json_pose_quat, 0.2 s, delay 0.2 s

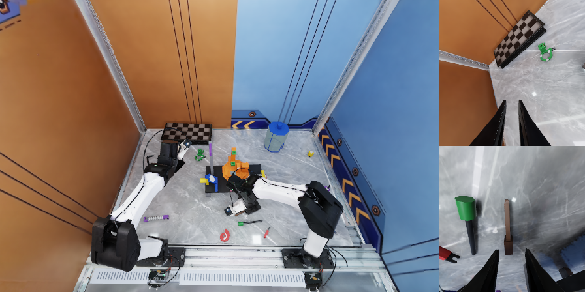R 210 -78 35, 9 -10 -99, 91 41 4, 40. L 385 280 203, 77 14 -63, -36 -72 -60, 20. Camera -131 52 897, 64 1 -77, 1 -100 -1
{"right": {"position": [0.210, -0.078, 0.035], "rotation": [0.066, 0.542, 0.838, -0.017], "gripper": 0.040}, "left": {"position": [0.385, 0.280, 0.203], "rotation": [0.220, -0.848, 0.307, -0.373], "gripper": 0.020}}

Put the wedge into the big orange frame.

{"right": {"position": [0.208, -0.086, 0.017], "rotation": [0.064, 0.540, 0.838, -0.039], "gripper": 0.041}, "left": {"gripper": 0.019}}
